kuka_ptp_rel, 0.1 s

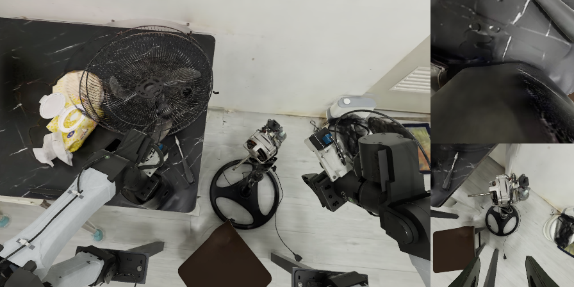R joints 20 73 81 -70 -9 -17, 263 -184 264, 39 32 -86, 64 -77 1, 50. L joints -18 85 52 -56 2 11, 227 230 66, 2 -4 -100, -48 -88 3, 20. Camera 134 23 820, 30 3 -95, 9 -100 0

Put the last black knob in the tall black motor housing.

L: PTP_REL {A1 0.08, A2 0.43, A3 0.13, A4 -0.06, A5 0.36, A6 0.29}
L: GRIP(16.8)
